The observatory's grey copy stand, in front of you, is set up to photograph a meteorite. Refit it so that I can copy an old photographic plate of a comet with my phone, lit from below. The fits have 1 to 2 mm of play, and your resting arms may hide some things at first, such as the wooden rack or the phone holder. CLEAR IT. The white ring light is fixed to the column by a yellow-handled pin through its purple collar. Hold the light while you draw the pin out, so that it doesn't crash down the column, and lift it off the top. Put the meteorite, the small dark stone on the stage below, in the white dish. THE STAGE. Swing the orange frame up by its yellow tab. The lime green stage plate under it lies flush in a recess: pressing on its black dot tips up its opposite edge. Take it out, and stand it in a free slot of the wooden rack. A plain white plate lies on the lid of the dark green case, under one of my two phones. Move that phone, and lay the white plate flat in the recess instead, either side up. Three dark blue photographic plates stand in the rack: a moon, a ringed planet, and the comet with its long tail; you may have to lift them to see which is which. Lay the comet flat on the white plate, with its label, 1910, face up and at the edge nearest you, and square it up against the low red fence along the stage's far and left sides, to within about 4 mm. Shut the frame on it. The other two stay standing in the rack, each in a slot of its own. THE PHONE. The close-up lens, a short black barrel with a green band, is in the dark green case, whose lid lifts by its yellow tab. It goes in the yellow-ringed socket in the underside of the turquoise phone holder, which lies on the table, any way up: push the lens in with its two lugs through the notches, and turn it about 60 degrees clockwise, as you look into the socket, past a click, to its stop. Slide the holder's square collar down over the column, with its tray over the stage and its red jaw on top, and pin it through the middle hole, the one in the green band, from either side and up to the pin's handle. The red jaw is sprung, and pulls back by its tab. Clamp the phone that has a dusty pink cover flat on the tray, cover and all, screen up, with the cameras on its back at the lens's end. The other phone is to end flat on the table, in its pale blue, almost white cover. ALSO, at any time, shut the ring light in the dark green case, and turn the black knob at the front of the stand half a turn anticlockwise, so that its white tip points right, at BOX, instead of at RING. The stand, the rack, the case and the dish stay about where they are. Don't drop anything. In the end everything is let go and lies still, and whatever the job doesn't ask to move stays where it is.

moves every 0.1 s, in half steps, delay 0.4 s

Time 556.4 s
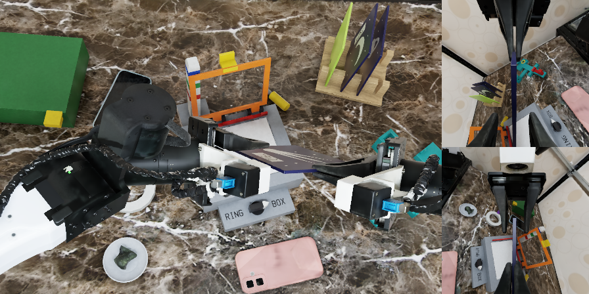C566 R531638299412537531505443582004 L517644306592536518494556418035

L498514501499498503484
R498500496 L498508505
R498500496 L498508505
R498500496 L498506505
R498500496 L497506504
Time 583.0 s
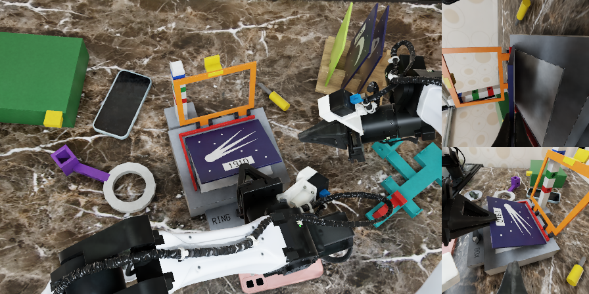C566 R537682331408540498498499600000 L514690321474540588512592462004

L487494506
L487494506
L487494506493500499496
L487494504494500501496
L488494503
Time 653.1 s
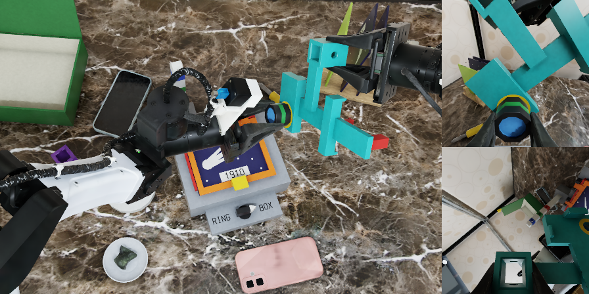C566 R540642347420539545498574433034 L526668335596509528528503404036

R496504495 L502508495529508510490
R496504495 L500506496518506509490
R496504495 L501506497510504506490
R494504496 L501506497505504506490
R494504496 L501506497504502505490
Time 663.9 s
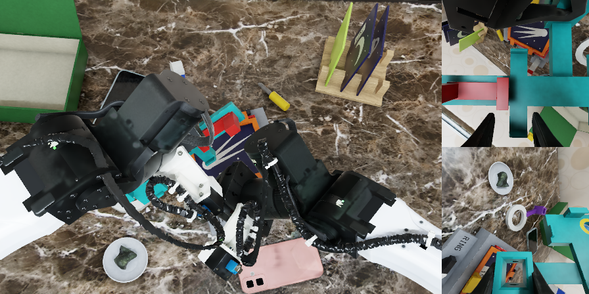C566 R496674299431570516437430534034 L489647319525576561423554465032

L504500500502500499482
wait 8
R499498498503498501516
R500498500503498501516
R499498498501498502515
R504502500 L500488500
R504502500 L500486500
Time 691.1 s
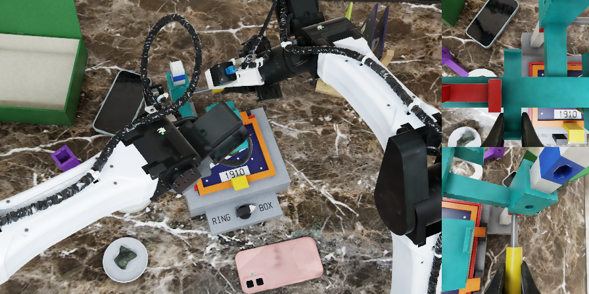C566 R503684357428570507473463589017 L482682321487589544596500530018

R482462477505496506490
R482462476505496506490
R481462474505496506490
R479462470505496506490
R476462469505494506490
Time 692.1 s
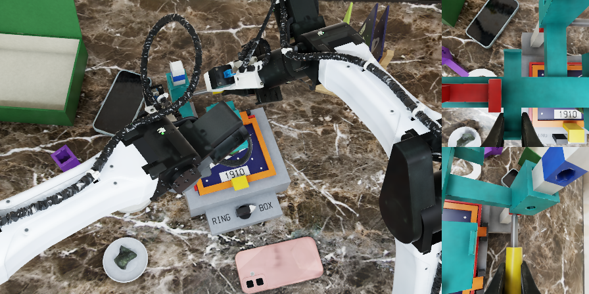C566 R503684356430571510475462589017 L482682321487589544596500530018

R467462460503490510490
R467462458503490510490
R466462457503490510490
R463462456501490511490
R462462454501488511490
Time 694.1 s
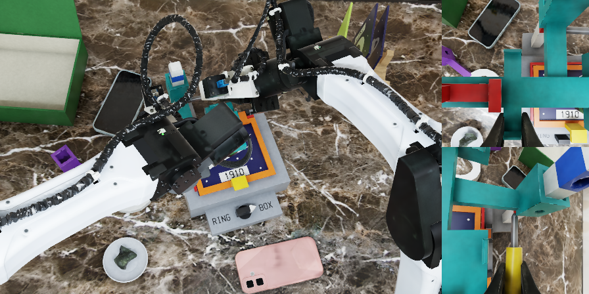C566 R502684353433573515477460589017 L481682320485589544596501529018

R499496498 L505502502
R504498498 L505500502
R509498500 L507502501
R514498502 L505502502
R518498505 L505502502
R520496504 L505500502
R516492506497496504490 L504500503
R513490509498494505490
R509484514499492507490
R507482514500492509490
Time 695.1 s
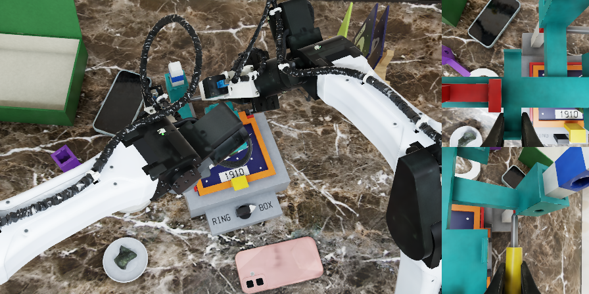C566 R503684353433573516477460589017 L482682320486589544595500530018

R504482513499490512490
R503482512499490512490
R503482512499490512490
R505482511499492512490
R506480513499492512490
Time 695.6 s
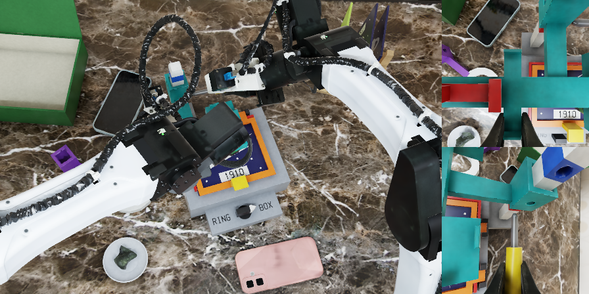C566 R504683356432572514476460588017 L482682320487589543595499531018

R506480513499492512490
R499484507498492510490
R496490500498494505490
R490494494498496505490
R489494492
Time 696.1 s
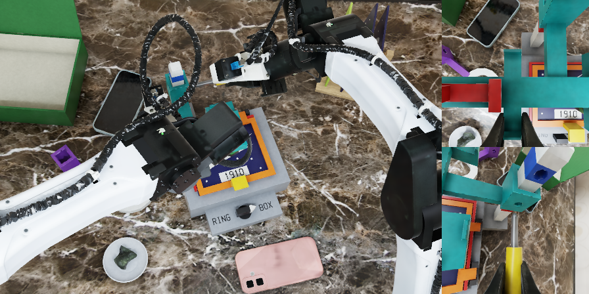C566 R504680359427568511475459587017 L482682320486589543595500530018

R490494494
R490494494
R491494495
R493494495
R493494495
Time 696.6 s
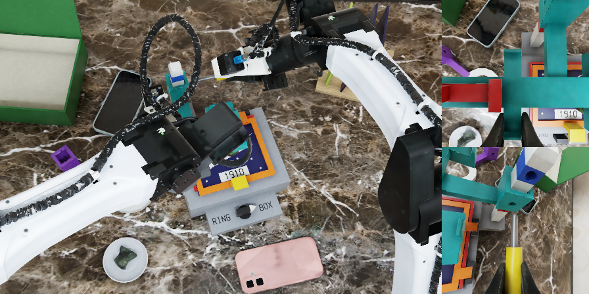C566 R504679360426567510474459587017 L482682320486589543595500530018

R494496496
R496498495
R498498496
hold
hold
hold
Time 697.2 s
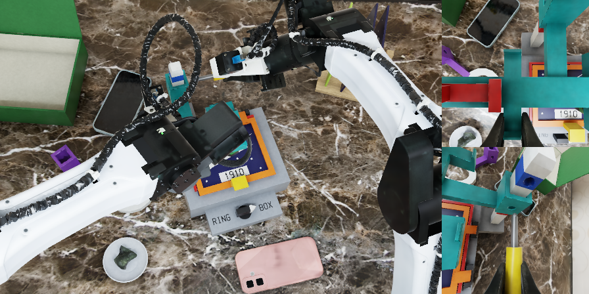C566 R503678360425566509474458587017 L482682320486589543595500530018

R501498497
R500496496
R499494494
R499488494
R497486495
R496482497
R495480498
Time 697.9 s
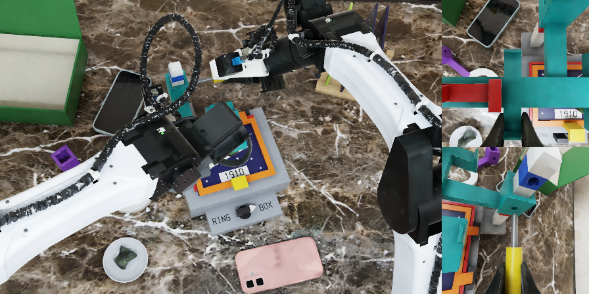C566 R503679359425566508474459588017 L482682320486589543595500530018

R493478499
R496482500
R498482501
R498484501
R498484501
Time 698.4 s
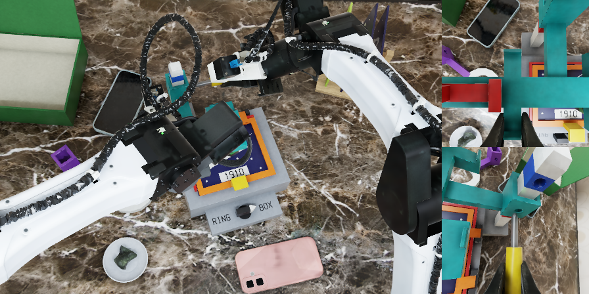C566 R502680358425566507474461588017 L482682320486589543595500530018

R498486501
R498488501
R497486499
R495482498
R492480497
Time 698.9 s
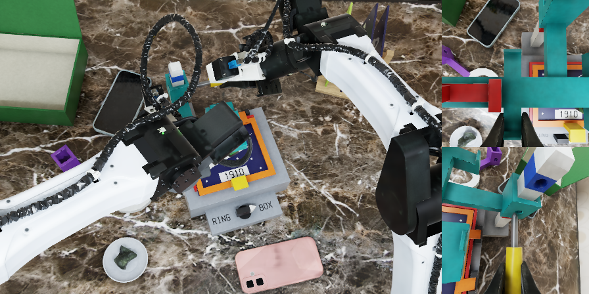C566 R502681358425566507474461588017 L482682320486589543595500530018

R489478496
R487476495
R482474495506498499490
R482474495506498499490
R482474495506498499490
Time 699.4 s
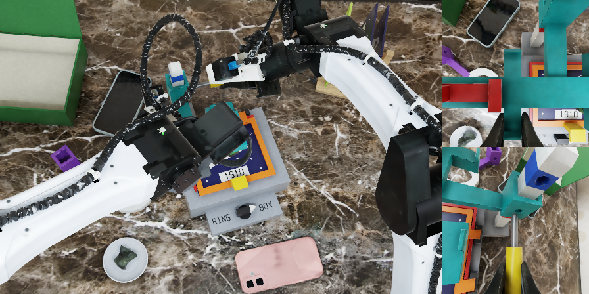C566 R502682358425566507475461588017 L482682320486589543595500530018

R484472494507498501490
R484472494507498501490
R484472494507496501490
R484472494507496501490
R484472494507496501490
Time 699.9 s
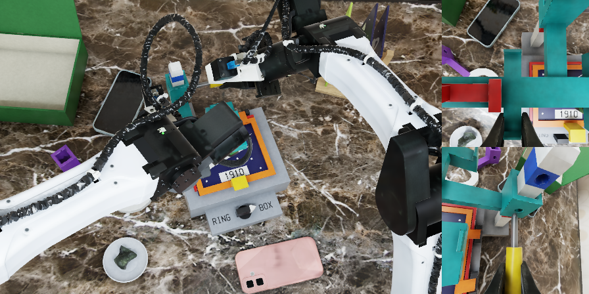C566 R502682358426566508475462589017 L482682320486589543595500530018

R484474494506496504490
R485476496504496505490
R485478496503496507490
R487478495503496507490
R487480495503496507490
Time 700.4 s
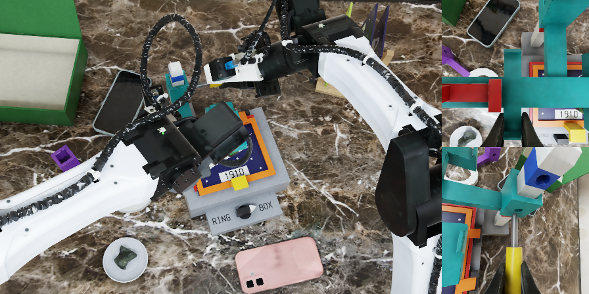C566 R502682358427568509475461589017 L482682320486589543595500530018

R487482495503496507490
R487484495502496508490
R487484495502496508490
R487484495502496508490
R489484496502496508490
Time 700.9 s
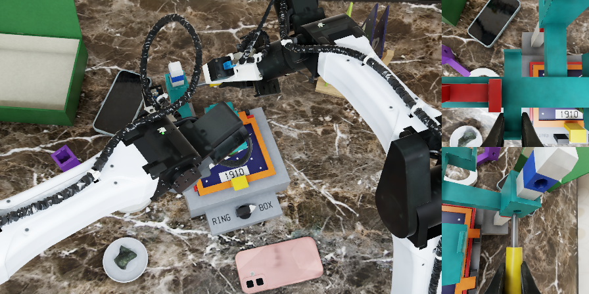C566 R502681358428569510475461588017 L482682320486589543595501530018

R495484498502496508490
R497486499502496508490
R503484501502496508490
R508486503502494508490
R512486506501494506490
R518486509501494506490
R526496512
R531502514495496504490
R533504517494496505490
R525510515493498503490
R522532509489500501490
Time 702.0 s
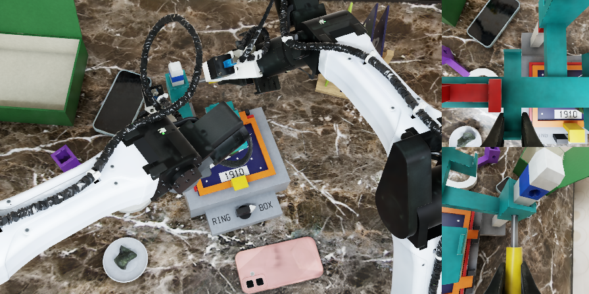C566 R501678358427568510473458587017 L482682320486589543595500530018

R520554506486504494490
R517558507487506491490
R520560510489506490490
R526560512487508491490
R526560512487508491490
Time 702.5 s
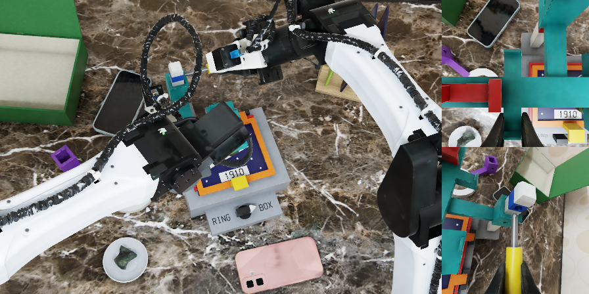C566 R500671359423563509472454584017 L482682320486589544595500530018

R526560512487508491490
R526560512489508490490
R526560512487508491490
R524558513489508490490
R524552513489506492490
R520538510494506492490
R520536508495506489490
R516534506495506489490
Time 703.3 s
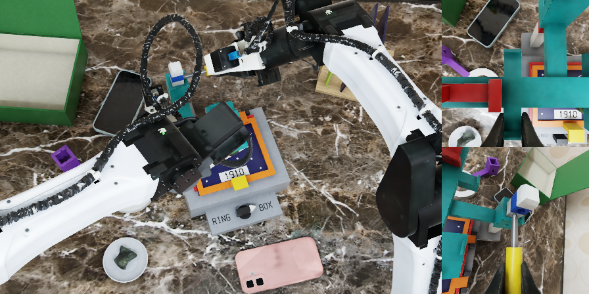C566 R500672358423563507471455585017 L482682320486589543595500530018

R516532506495506489490
R516532506495506489490
R519534507495504489490
R521536507497504488490
R524538508497504488490
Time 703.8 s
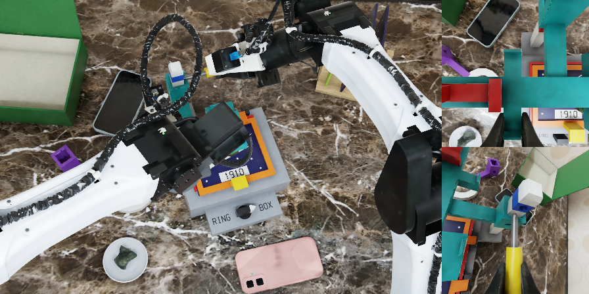C566 R500674358422562506472456585017 L482682320486589543595500530018

R527540509498506487490
R529544510498506487490
R531546509498506486490
R536548509497506484490
R537550509498506481490
R533548504497504484490
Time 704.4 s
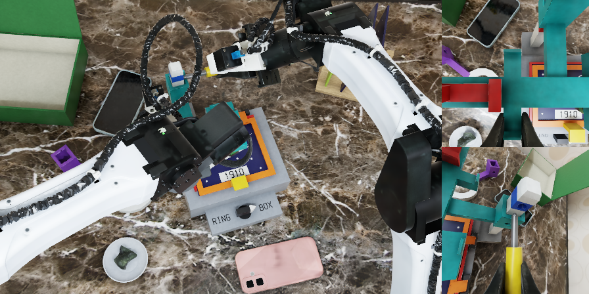C566 R500674359420560505472456586017 L482682320486589543595500530018

R515514499
R501474502509496505490
R491460500511494508490
R484458499511494508490
R481458498511494508490
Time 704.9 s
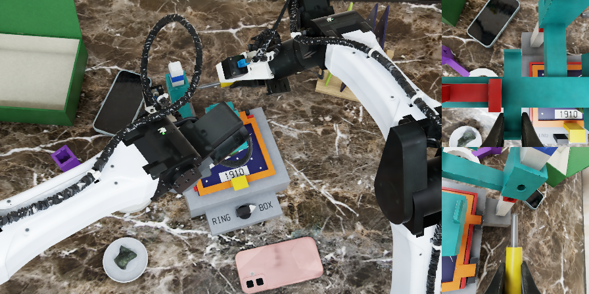C566 R507686360427569506473464589017 L482682320486589543595500530018

R484458499511494508490
R484458499511494508490
R483456497510494511490
R483456497510494511490
R483456497510494511490
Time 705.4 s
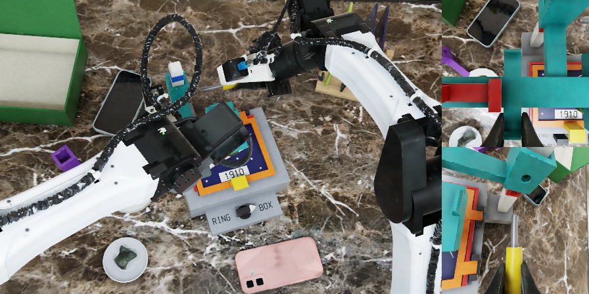C566 R508687360429570506473465589017 L482682320486589543595500530018

R483456497510494511490
R485458496509494509490
R488460497508494507490
R493464499507496505490
R496468502507498505490
R499476503
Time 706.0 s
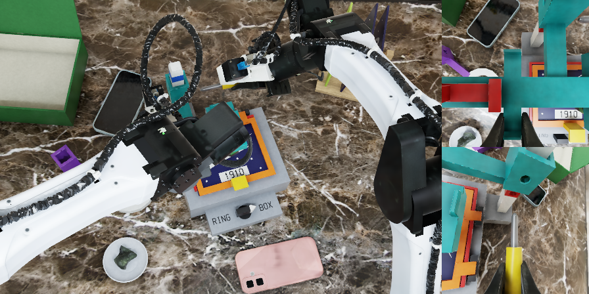C566 R507687360428569506473464589017 L482682320486589543595500530018

R500488504
R500498504
R502506504
R503508501
R503508501
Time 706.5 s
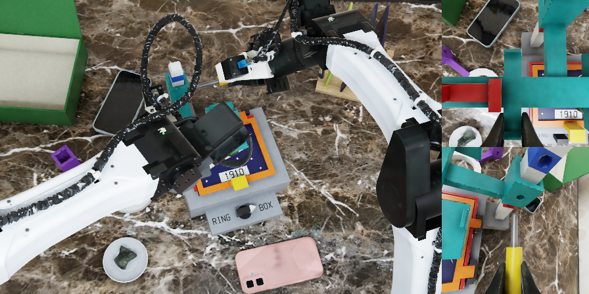C566 R505682360425566506472460587017 L482682320486589543595500530018

R503508501
R503508501
R503508501
R503508501
R503508501
R503508501
R503508501
R503508501
R503508501
R503506501
R501506502
R500506500
R500506500
R500504500
R499502498
R497502499
R496500497
R495498498
R494496496
R493494495
R490492494
R490490494
R488488493
R488486493
R487484491
R488482493
R488480493
R488480493
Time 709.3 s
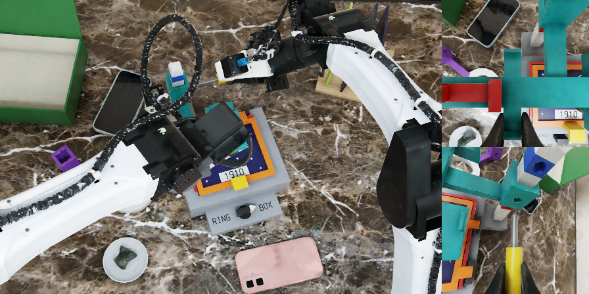C566 R505681360425566507472459587017 L482682320486589543595500530018

R486480494
R485478492
R483478493
R486480494
R489482496
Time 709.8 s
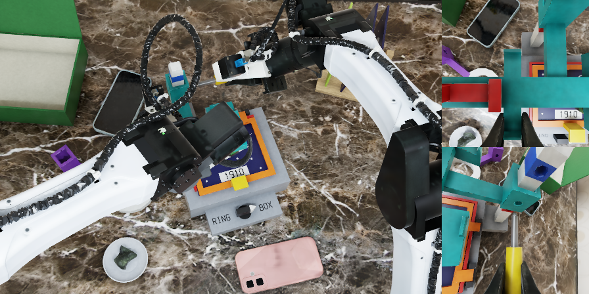C566 R504681359425566506472460587017 L482682320486589543595500530018

R492484497
R492484497
R492488497
R492490497
R489488496
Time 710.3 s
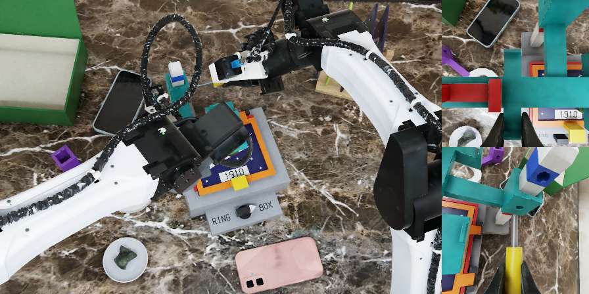C566 R503681359425566506471461587017 L482682320486589543595500530018

R488488493
R485488492
R484486490
R482484491
R482484491
R485484492
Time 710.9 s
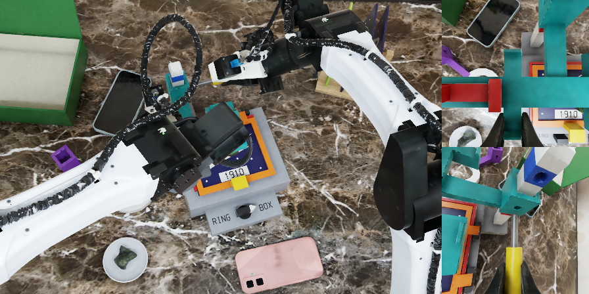C566 R502681359425566506472460587017 L482682320486589543595500530018

R485482492
R485482492
R485482492
R485482492
R485482492
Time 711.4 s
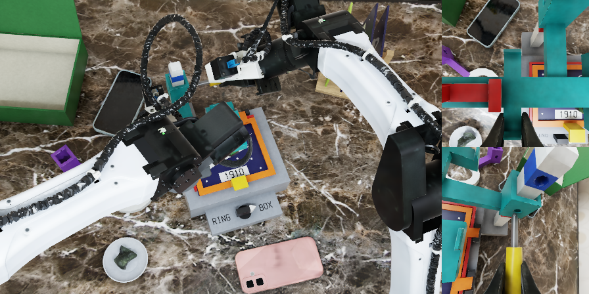C566 R502681359426567506472461587017 L482682320486589543595500530018

R485482492
R487480491
R487482491
R487482491
R488484493
R488484493500496504490
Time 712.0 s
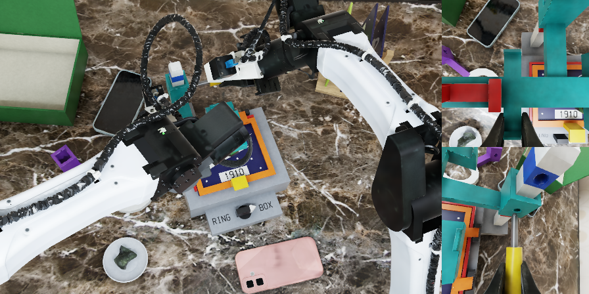C566 R502682359427568507473461588017 L482682320486589543595500530018

R488486493501496506490
R489486492500496504490
R492488493500496504490
R496488495500496504490
R500490496500496504490
R505490497500496504490
R511490499500496504490
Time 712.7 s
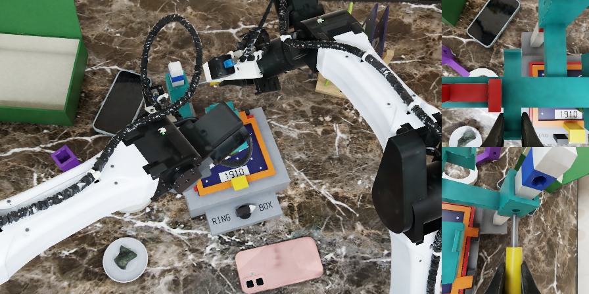C566 R502681359428569508473461588017 L482682320486589543595500530018

R514490502500496504490
R520488506500494504490
R526488508499494503490
R530488512
R537500518
R529506515
R526518512
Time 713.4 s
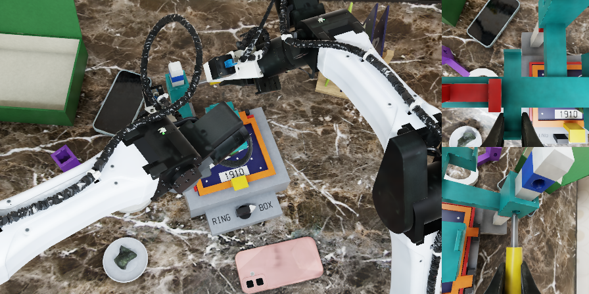C566 R501680359427568508472460587017 L482682320486589543595500530018

R520526510495504494490
R515526508495504494490
R516526510495504494490
R516526510495504494490
R516526510495504494490
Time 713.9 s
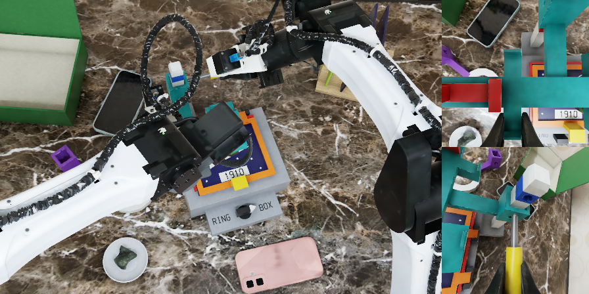C566 R502675359425566507470457585017 L482682320486589543595500530018

R516526510495504494490
R516526510495504494490
R516526510495504494490
R515526508496504495490
R513526509496504495490
R513526509496504495490
R513524509496502495490
R512516507
R509504505
R507494505
R505492506
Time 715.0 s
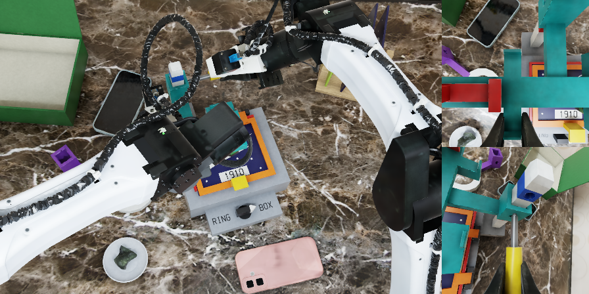C566 R502677359426567506470459586017 L482682320486589543595500530018

R504492505
R501494502
hold
hold
hold
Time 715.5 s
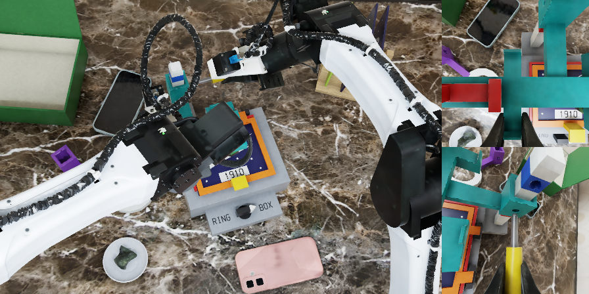C566 R503679359427568505470461587017 L482682320486589543595500530018

R501496497
R504496498
R507494497
R510492497
R507492497
R503492496
R497492495
R495492494
R495492494
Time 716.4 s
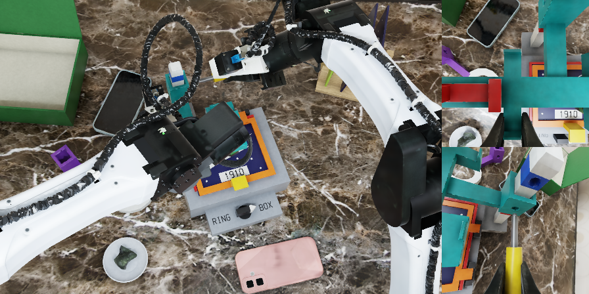C566 R504679359427568505470460587017 L482682320486589543595500530018

R494492496
R493492495
R491490495
R490492494
R488492493
R488492493
R488494493
R488496493
R487498491
R489500490
R489502490
R489500490
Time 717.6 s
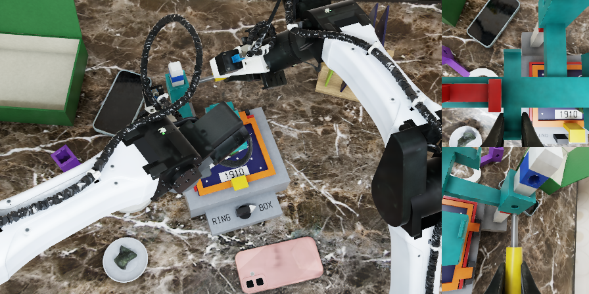C566 R504679360427568506470460587017 L482682320486589543595500530018

R487494491
R483494488
R481492489
R479492488
R479490488
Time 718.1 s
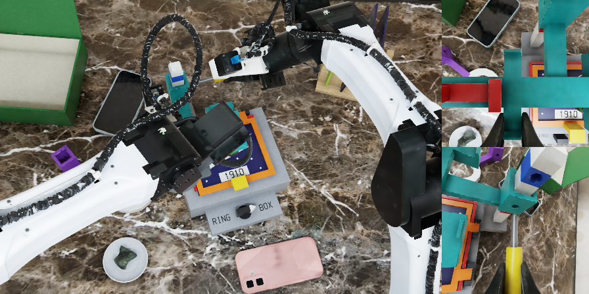C566 R503680360427568506470460587017 L482682320486589543595500530018

R482490491
R487488491
R490488494
R490490494
R490488494
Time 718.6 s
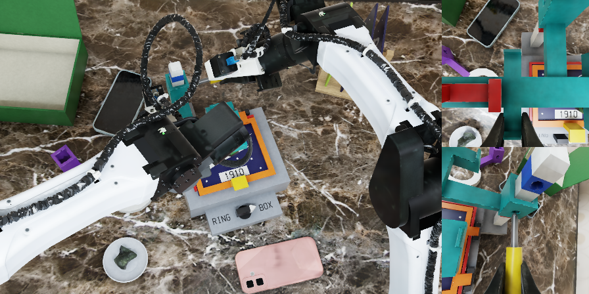C566 R501680359427568505469461587017 L482682320486589543595500530018

R490488494
R492490493
R495490494
R497492495
R498494496
R498494496
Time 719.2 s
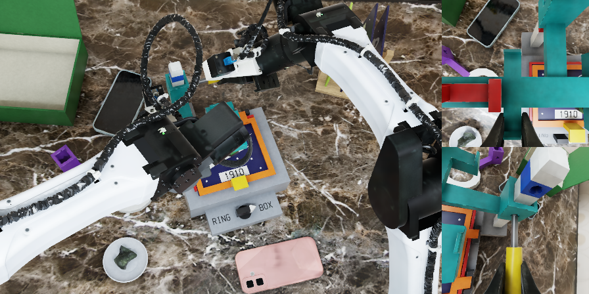C566 R500680359427568505470461587017 L482682320486589543595500530018

R498494496
R498494496
R499496498
R498496496
R496496497
R499496498
R499496498
R498496496
R499496498
R499496498
R499496498
R499496498
R499496498
R499496498
R501496497
R503494496
R502494495
R501494493
R494494492
R489494490
R489494490
R483494488
R478494486
R478494486
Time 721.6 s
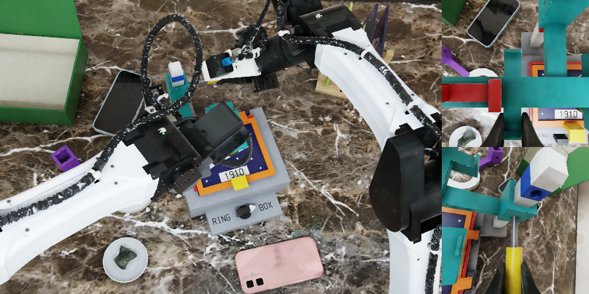C566 R500679358427568507470460587017 L482682320486589543595500530018

R472494487
R466494485
R468494484
R468494484
R463494482
R463494482
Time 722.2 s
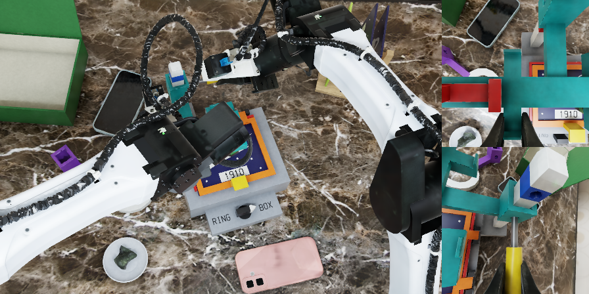C566 R500679358428569508471460587017 L482682320486589543595500530018

R458494482502496504490
R451494481503494505490
R451494481501494506490
R452496483502492508490
R452496483502492508490
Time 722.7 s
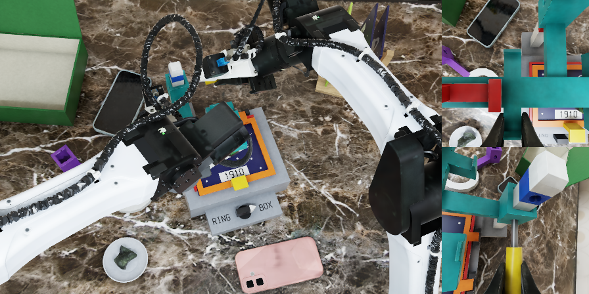C566 R499679358429570508472461588017 L482682320486589543595500530018

R452496483502492508490
R452496483502492508490
R452496483502492508490
R452496483503490510490
R452496483503490510490
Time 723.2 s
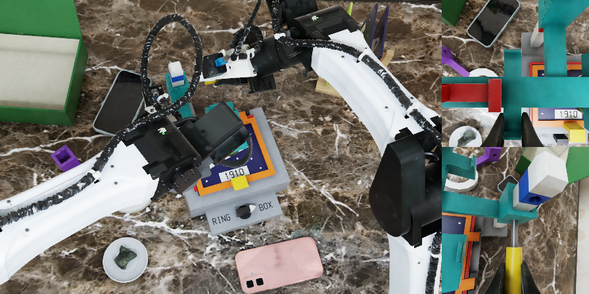C566 R499679358430571509472462588017 L482682320486589543595500530018

R452496483503490510490
R452496483503490510490
R452496483503490510490
R452496483503490510490
R452496483503490510490
R452496483503490510490
R452496483503490510490
R452496483503490510490
R452496483503490510490
R452496483503490510490
R452496483503490510490
R452496483503490510490
R452496483503490510490
R452496483502490508490
R452496483502490508490
R455496484502490508490
R455496484502490508490
R457496485502490508490
R459496484502490508490
R460496486503490507490
R463496487503490507490
R465496488503490507490
R467496487503490507490
R470496488503490507490
R471496490503490505490
R473496491503492505490
R475496490503492505490
R478496491503492505490
R479496493503492505490
R481496493503492505490
R483496493502492504490
R486496494502492504490
R488496494502492504490
R488496494502492504490
R491496495502492504490
R494496496501494502490
R496496495501494502490
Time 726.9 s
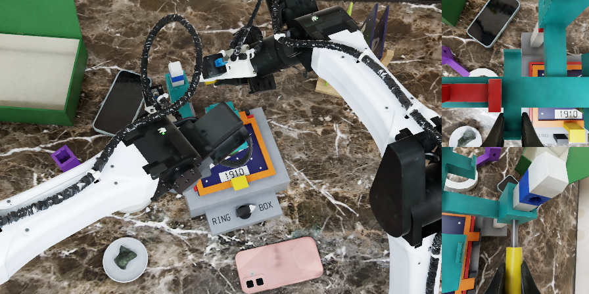C566 R499679358430571509472461588017 L482682320486589543595500530018

R496496497501494502490
R499496498
R502496499
R504496500
R506496499
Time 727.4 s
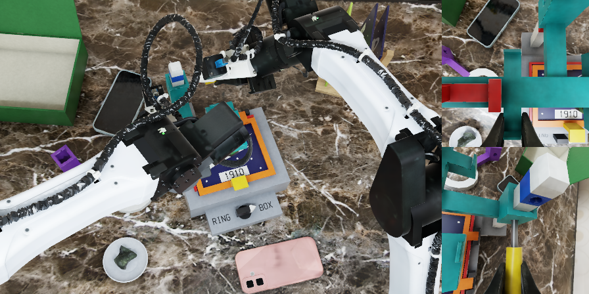C566 R499679358430571509471460587017 L482682320486589543595500530018

R507496501
R506496499
R506496499
R506496499
R506496499
